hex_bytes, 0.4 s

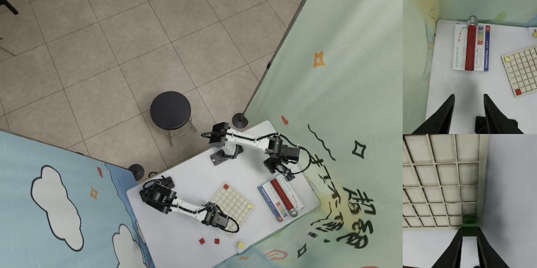R 36 1320 -102, 2 100 0, -65 1 -76, 24. L 379 1160 112, 25 88 -41, -85 -1 -53, 50. Camera 1358, 0 97 25, 100 0 0

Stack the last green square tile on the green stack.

7DD8068767EA7977FADC5800800800800800800789
